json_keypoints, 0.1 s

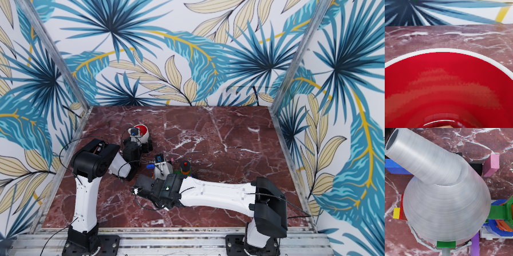R 196 30 170, 62 14 -77, 24 -97 2, 16. L 496 195 38, 97 1 -22, 1 -100 1, 94. Camera -109 -65 883, 62 -1 -78, 0 -100 1
{"right": {"points": [121.8, 13.3, 262.7, 191.8, 47.4, 169.6, 200.5, 12.5, 170.3]}, "left": {"points": [379.4, 193.8, 65.4, 496.8, 137.8, 38.8, 495.9, 251.4, 38.0]}}

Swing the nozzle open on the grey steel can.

{"right": {"points": [136.1, 17.1, 285.6, 211.1, 51.0, 196.8, 218.4, 20.3, 196.9]}, "left": {"points": [379.5, 193.8, 65.6, 496.9, 137.4, 39.1, 496.0, 251.8, 38.3]}}
